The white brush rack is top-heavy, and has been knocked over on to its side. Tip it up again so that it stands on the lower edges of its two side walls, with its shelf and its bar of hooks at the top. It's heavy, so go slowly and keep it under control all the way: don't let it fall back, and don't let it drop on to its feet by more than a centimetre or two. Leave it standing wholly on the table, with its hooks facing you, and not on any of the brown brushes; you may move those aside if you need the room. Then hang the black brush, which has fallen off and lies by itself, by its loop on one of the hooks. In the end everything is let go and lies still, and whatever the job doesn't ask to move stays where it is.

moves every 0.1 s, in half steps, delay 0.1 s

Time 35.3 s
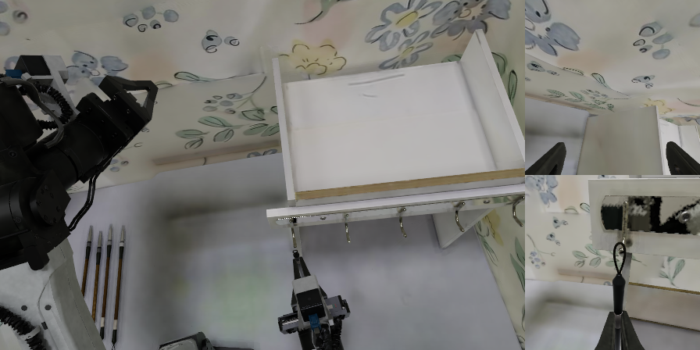C565 R490654283472504596596499528006 L442611333527551582576436515088

hold
R499498506
R499496510
R499500514
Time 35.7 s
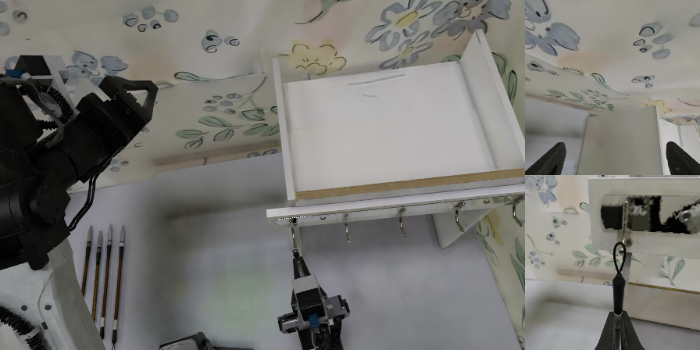C565 R490654284472504596596499528006 L442611333527551582576436515088

R497502512
R495506512
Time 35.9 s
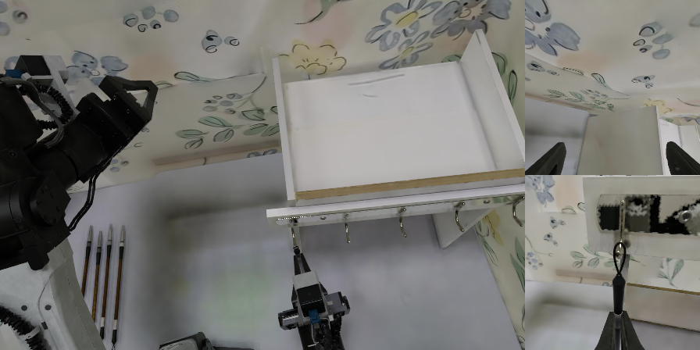C565 R490654285473504596596499527006 L442611333527551582576436515088

R497510514
R497512514
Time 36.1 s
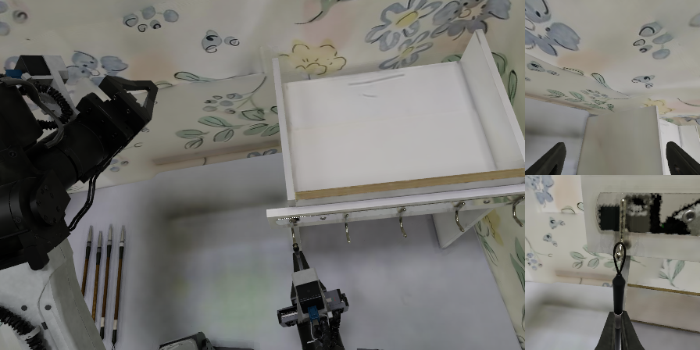C565 R489654286473504596596499527006 L442611333527551582576436515088

R499516514
R499518514
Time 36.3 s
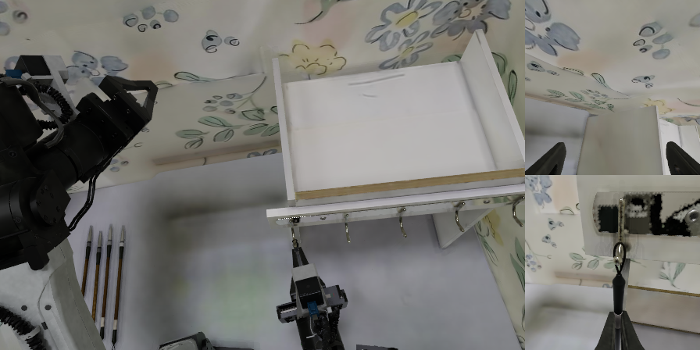C565 R489654288473504596596500527006 L442611333527551582576436515088

R498518516
R499516510
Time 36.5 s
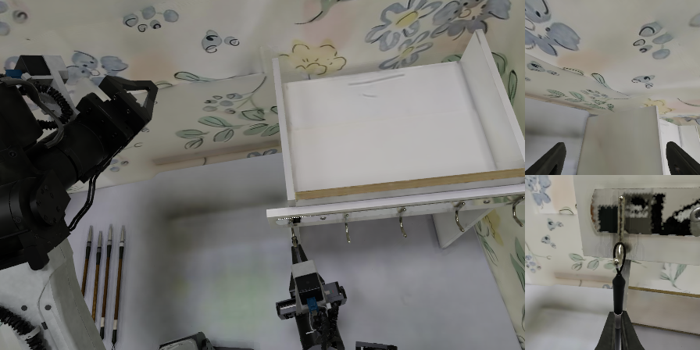C565 R489654289473503596596501527006 L442611333527551582576436515088

R500514504
R502514498
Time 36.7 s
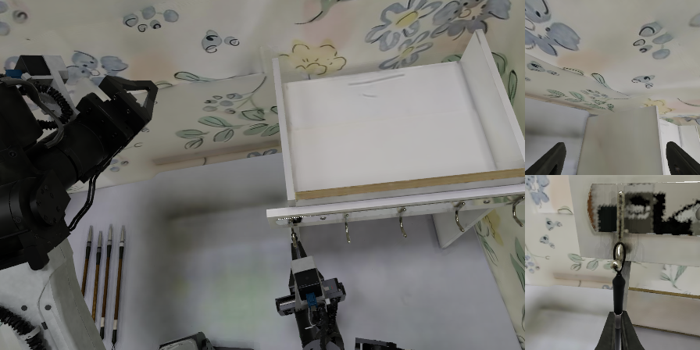C565 R489654290473503596596501527006 L442611333527551582576436515088

R502514498
R502512498
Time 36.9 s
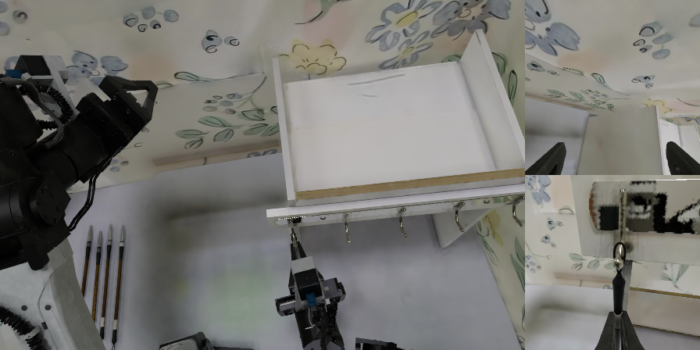C565 R489656290472504596596500528006 L442611333527551582576436515088

R502506500
hold
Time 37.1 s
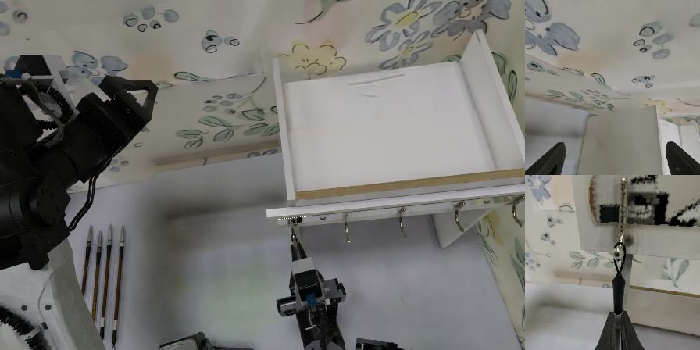C565 R489656290472504596596500528006 L442611333527551582576436515088

hold
hold
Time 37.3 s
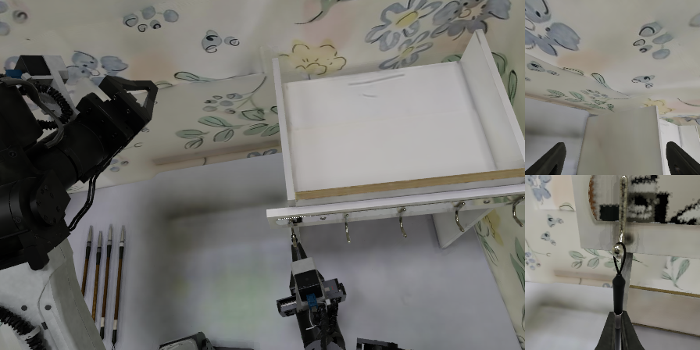C565 R489656290472504596596499528006 L442611333527551582576436515088

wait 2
R500500500500500500514
R500502500500500500506
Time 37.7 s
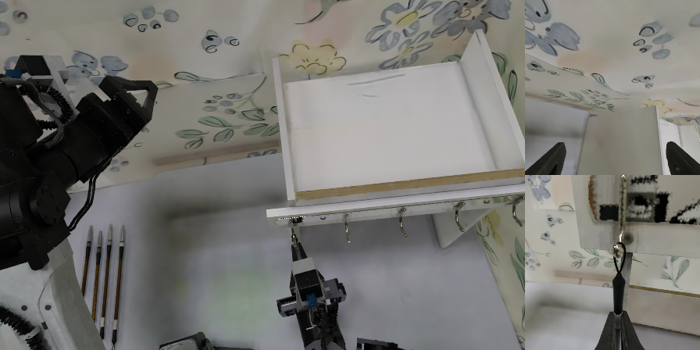C565 R489656290472504596596499528008 L442611333527551582576436515088

R500502500500500500520
R500502500500500500513
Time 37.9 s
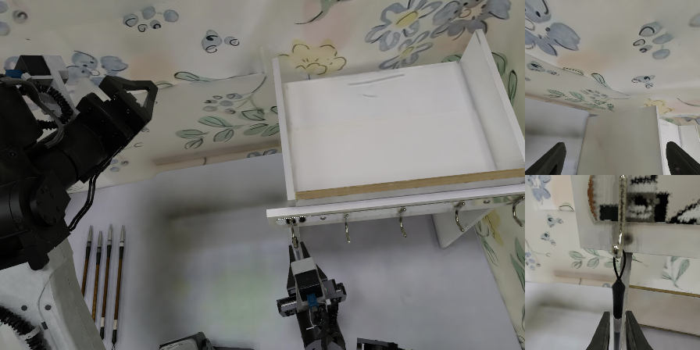C565 R489656290472504596596500528019 L442611333527551582576436515088

R500502500500500498508
hold
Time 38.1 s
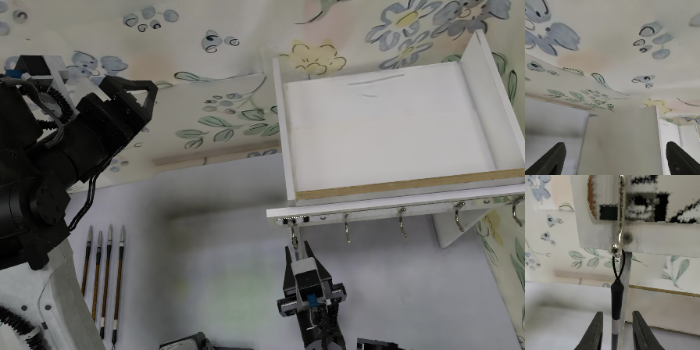C565 R489656290472504596596500528027 L442611333527551582576436515088

hold
hold
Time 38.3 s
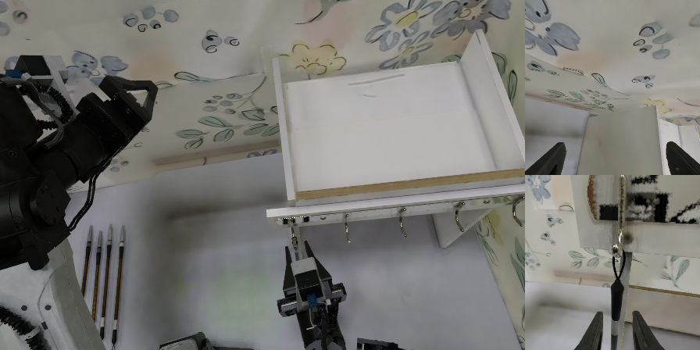C565 R489656290472504596596499528027 L442611333527551582576436515088

R503500488500500500512
R506498477500500500512
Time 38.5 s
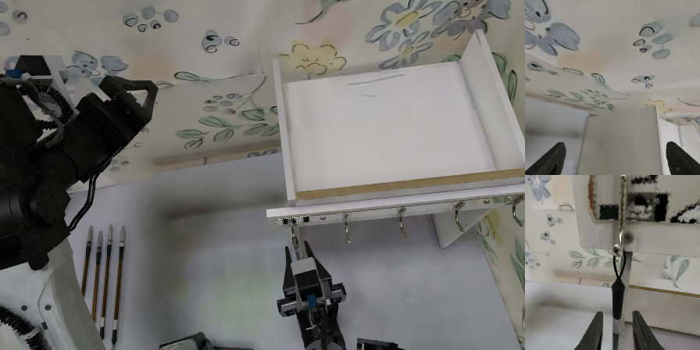C565 R489656290472504596596499528030 L442611333527551582576436515088

R512494457500500500509
R518488443
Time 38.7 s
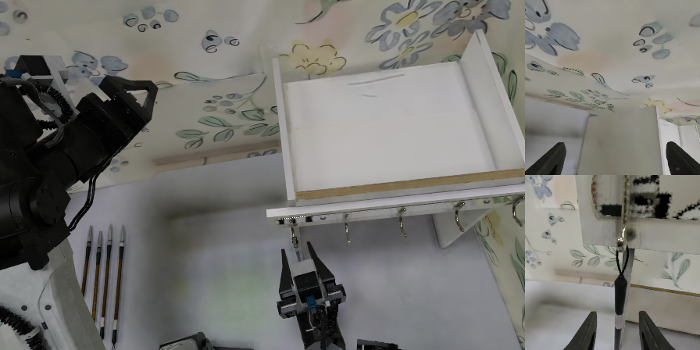C565 R488657288470504595595499530039 L442611333527551582576436515088

R528486444
R533490455500510502500
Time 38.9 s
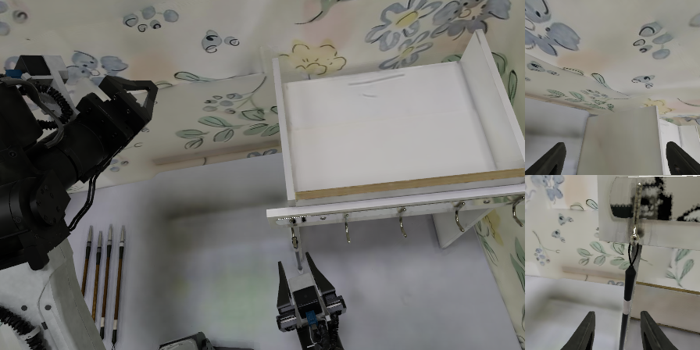C565 R488656282467504594594499533042 L442611333527551582576436515088

R531494475500512500500
R527494489500512500500
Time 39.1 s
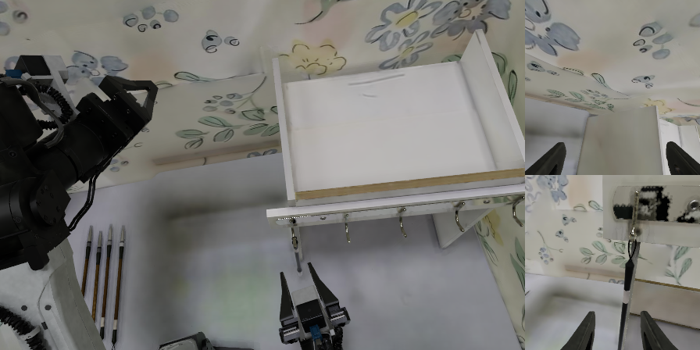C565 R489656279467504594594498533042 L442611333527551582576436515088

R522494498500510502500
R518492498500508504500
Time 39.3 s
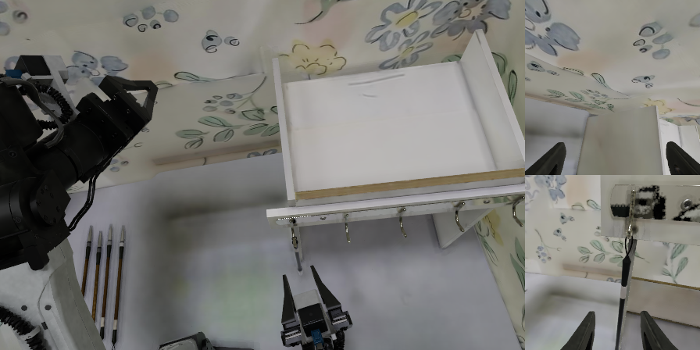C565 R490656279468504595595497532042 L442611333527551582576436515088

R516492498500506504500
R516492498500506504500
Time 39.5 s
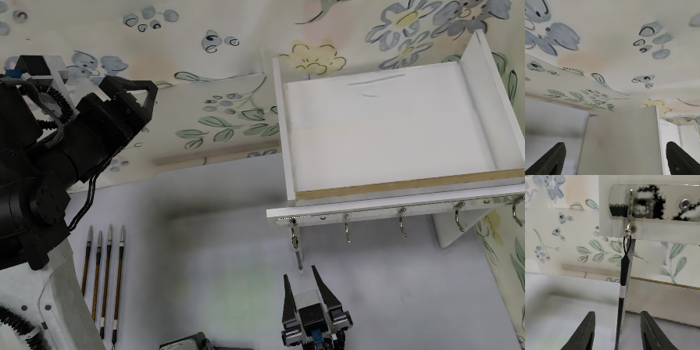C565 R490656279469504595595497531042 L442611333527551582576436515088

R512492497500506504500
R506496497
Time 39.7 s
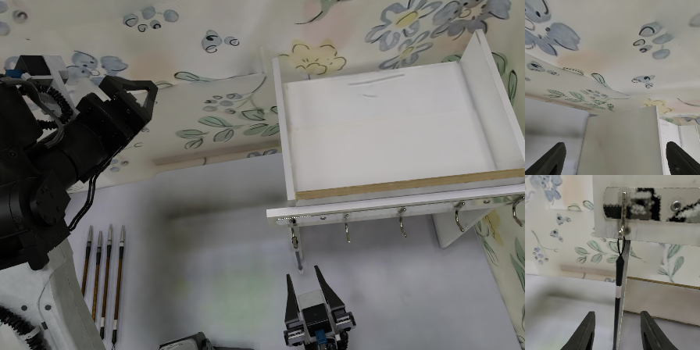C565 R491655279470504595595498530042 L442611333527551582576436515088

R502496498
R498494500
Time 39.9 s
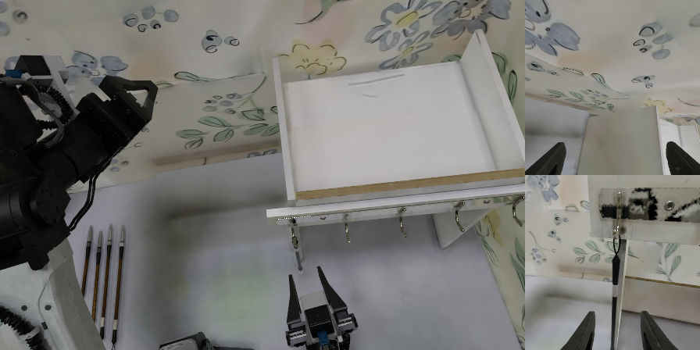C565 R492656279472504596596498528042 L442611333527551582576436515088

R498494500
R496494500
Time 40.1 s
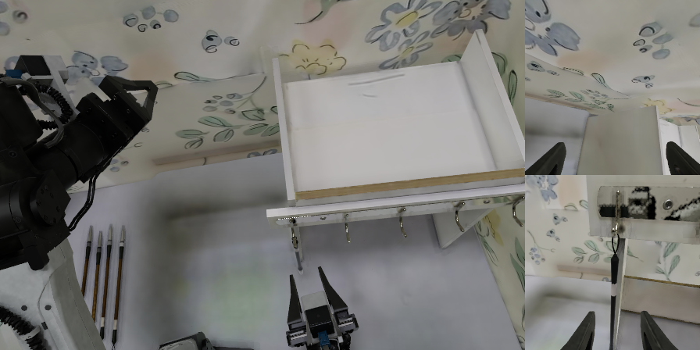C565 R492656279472504596596498528042 L442611333527551582576436515088

R496494500
R496494500
